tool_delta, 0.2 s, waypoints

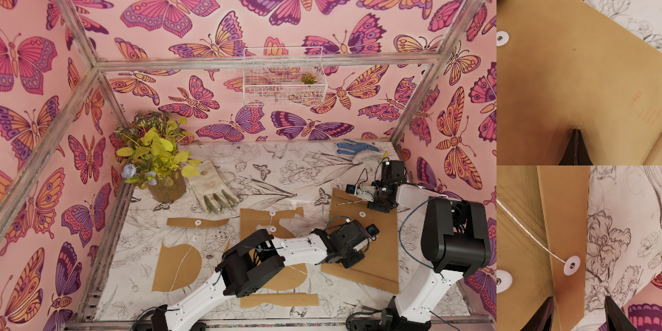R 445 859 536, 14 88 46, 27 -48 83, 50. L 333 887 356, 61 75 27, 39 1 -92, 0. Camera 904, -2 78 63, 100 2 0

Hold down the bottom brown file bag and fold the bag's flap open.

R498489514503499500501 L485500505500495500500
